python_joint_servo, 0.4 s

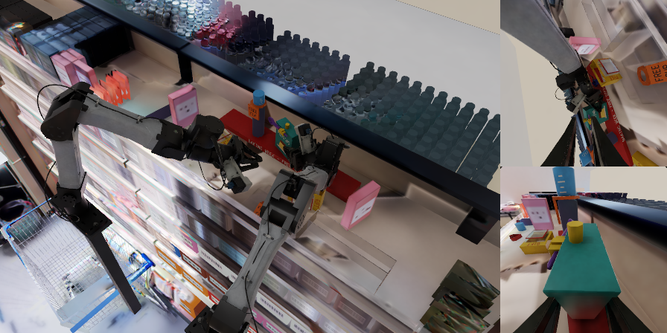R joints 10 155 117 9 -58 -26, 599 -53 78, 31 91 -26, 95 -32 0, 57. L joints -49 103 70 6 -8 87, 370 -82 217, 69 -57 -45, -34 30 -89, 22. Camera -190 -532 1023, 50 42 -75, 64 -77 0
right.servo_j([0.169, 2.709, 2.047, 0.153, -1.014, -0.446])
right.gripper.move(0.057)
left.servo_j([-0.849, 1.801, 1.229, 0.097, -0.141, 1.513])
left.gripper.move(0.022)

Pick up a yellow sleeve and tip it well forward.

right.servo_j([0.124, 2.612, 1.956, 0.104, -1.055, -0.503])
left.servo_j([-0.788, 1.853, 1.251, 0.101, 0.022, 1.355])
